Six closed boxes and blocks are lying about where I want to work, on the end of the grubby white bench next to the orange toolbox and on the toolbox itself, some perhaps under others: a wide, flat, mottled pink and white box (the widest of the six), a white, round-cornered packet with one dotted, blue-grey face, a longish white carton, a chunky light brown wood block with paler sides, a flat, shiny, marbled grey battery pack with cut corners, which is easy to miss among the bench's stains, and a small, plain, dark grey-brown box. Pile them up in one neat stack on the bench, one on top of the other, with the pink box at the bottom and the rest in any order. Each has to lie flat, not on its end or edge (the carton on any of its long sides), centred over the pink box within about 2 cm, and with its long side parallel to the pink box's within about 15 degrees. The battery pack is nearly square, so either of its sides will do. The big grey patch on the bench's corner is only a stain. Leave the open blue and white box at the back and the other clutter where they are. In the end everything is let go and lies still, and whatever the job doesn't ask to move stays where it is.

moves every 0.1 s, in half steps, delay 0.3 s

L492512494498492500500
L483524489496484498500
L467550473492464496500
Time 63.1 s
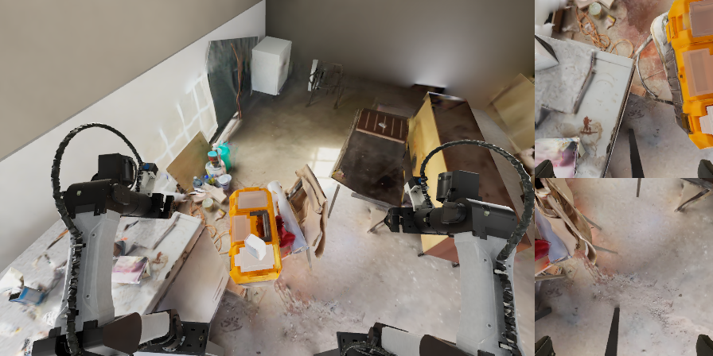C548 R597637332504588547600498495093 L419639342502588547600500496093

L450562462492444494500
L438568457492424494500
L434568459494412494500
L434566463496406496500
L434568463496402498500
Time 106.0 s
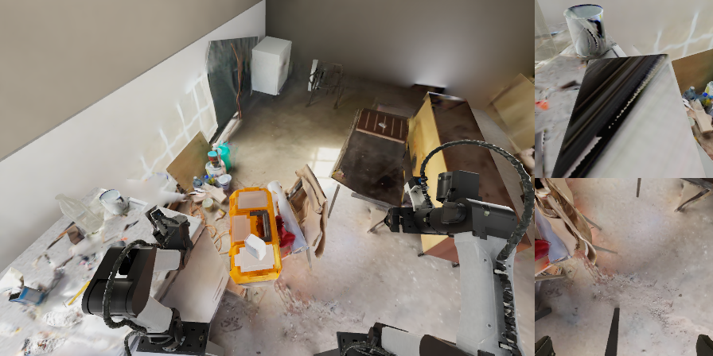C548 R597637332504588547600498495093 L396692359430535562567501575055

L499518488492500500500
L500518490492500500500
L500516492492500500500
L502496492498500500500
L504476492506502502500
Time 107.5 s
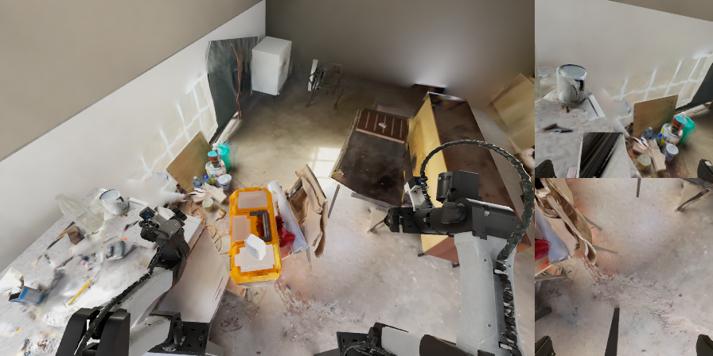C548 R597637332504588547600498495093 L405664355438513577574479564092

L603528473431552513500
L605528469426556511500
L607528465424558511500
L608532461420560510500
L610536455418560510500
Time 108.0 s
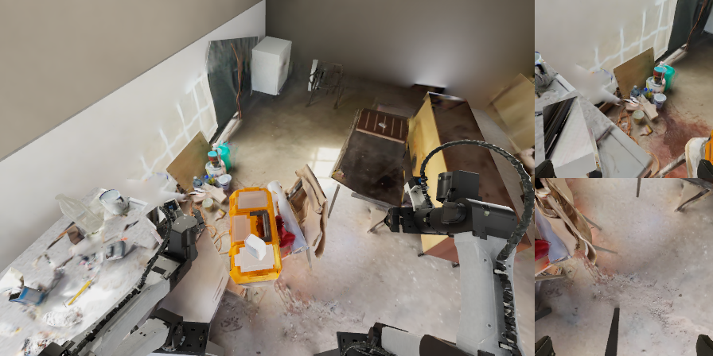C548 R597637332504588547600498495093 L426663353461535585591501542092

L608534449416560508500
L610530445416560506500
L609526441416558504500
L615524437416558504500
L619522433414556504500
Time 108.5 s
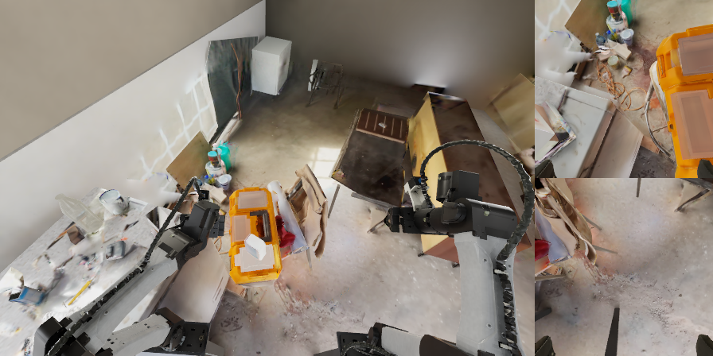C548 R597637332504588547600498495093 L449666350487569571599517502092

L625520428414552504500
L627516424416548502500
L607524425430538503500
L583530428442528503500
L541532438460516502500
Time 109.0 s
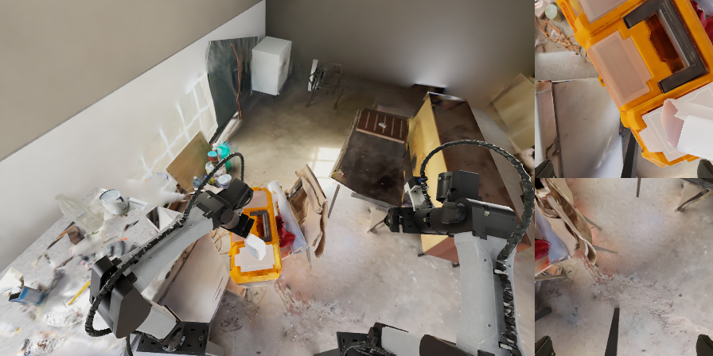C548 R597637332504588547600498495093 L476670346503594533591511460092

L516526455474506501500
L501510470484502499500
L497504476488500501500
L495500480490500500500
L493500480490500500500
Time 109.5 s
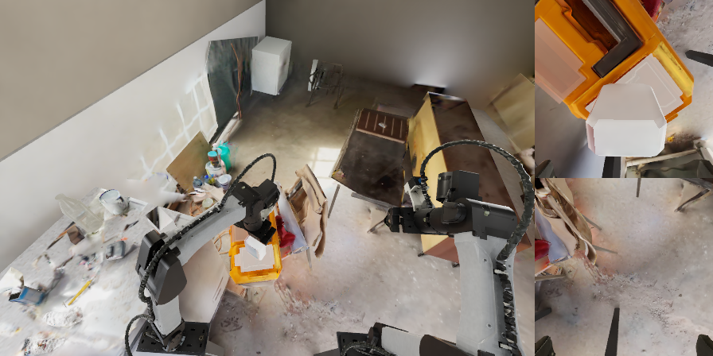C548 R597637332504588547600498495093 L491677339505600509583501445092

L493500482490500500500
L493500480490500500500
L495500482492500500500
L495500486494500502500
L496498492
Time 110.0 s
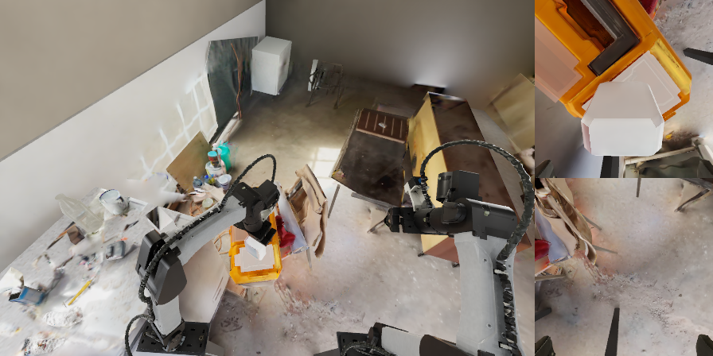C548 R597637332504588547600498495093 L491678338506600506583499444092

L496498496
hold
hold
L502496502
L502498502
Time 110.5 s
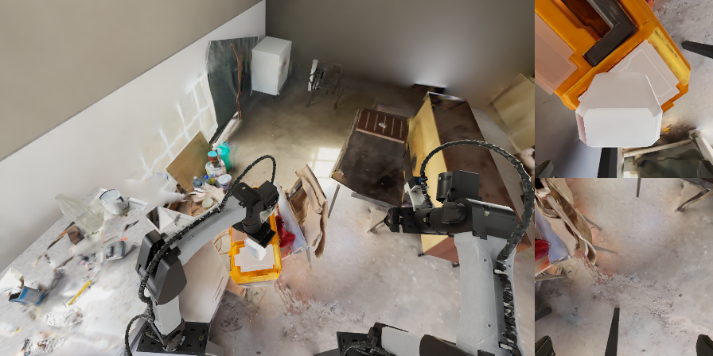C548 R597637332504588547600498495093 L490678336504600503583498444092

L502498502
L500498504
L500498504
L502498504
L502498502
L500506504498500500500
L498516508494502504500
L498526508492502506500
L496534508490502508500
L494562504483502515500
L494586502477502519500
L492596498473502521500
L490592494475500521500
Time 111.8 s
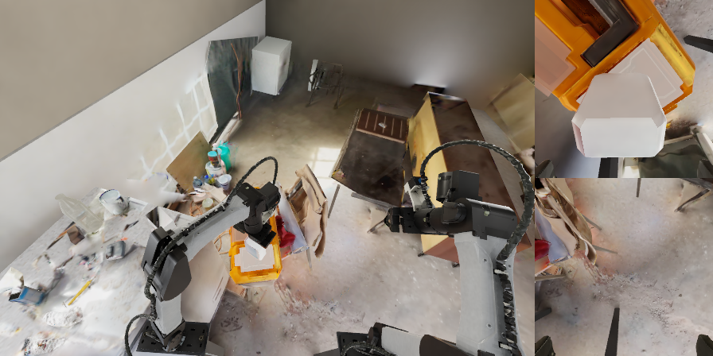C548 R597637332504588547600498495093 L490682337501600500583499444092

L492552496485500513500
L494522498492500504500
L496504500
hold
hold
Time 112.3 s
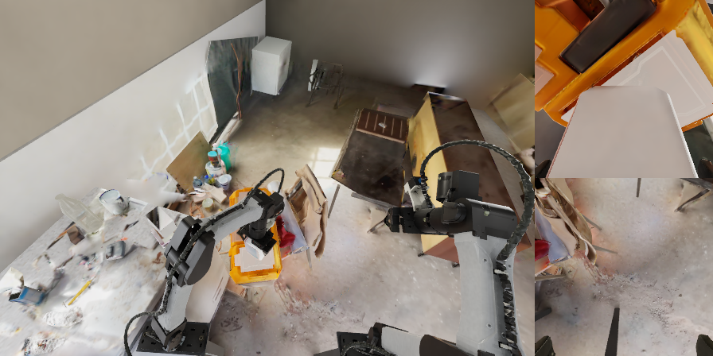C548 R597637332504588547600498495093 L489698336489598486582501443092

hold
hold
hold
hold
L500500498498500502460
L500500498498500502460
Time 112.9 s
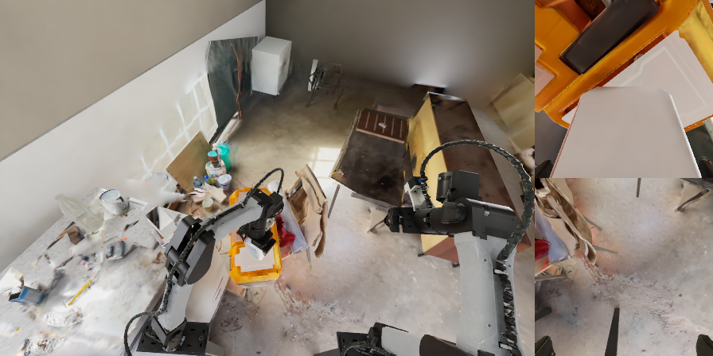C548 R597637332504588547600498495093 L489698337489598486582501443092

L500500498500500502460
L498500498500500502460
L498500498500500502460
L498500498500500502460
L498484498504500498490
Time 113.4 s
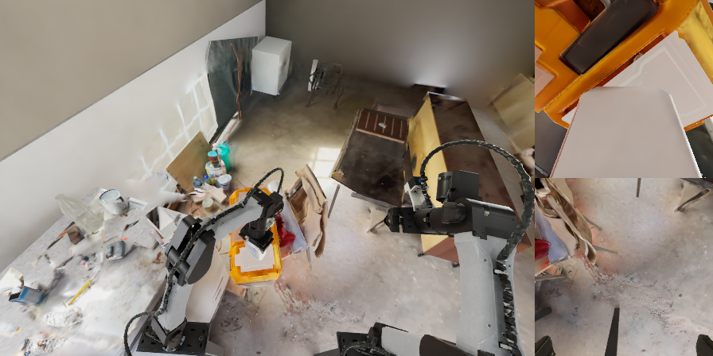C548 R597637332504588547600498495093 L489698337489598486582501443069

L498468498508500494490
L492422500519496487490
L484378503533492478490
L451344512551482478490
L417334522561472481490
L381360533568460489490
L366386544572452495490
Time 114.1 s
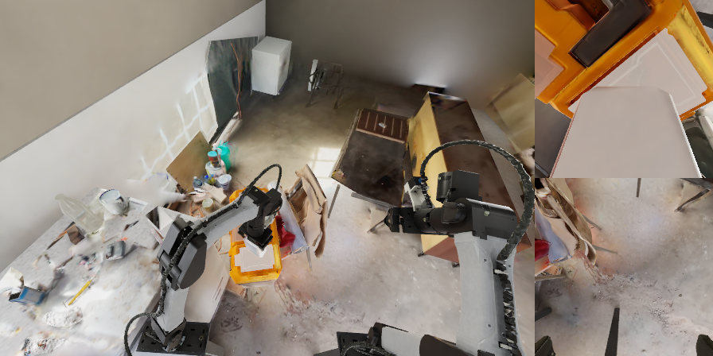C548 R597637332504588547600498495093 L488689337495600493583500444069

L360414548576446499490
L364422558582442498490
L367432566586440500490
L367436572590438500490
L365448574590436502490
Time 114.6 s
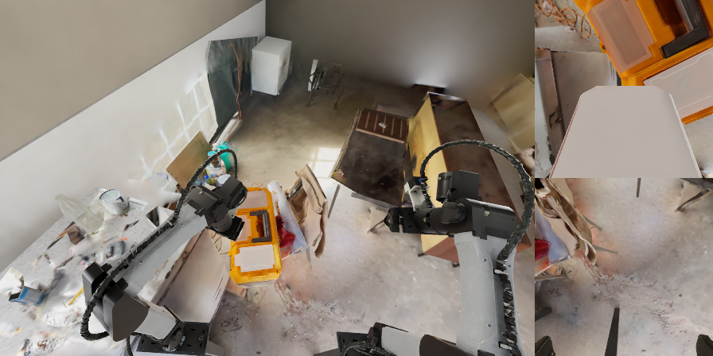C548 R597637332504588547600498495093 L464665339498596529594512468069

L365454574592434504490
L367462574592434506490
L369464574592436506490
L377466570590440506490
L385464565588442506490
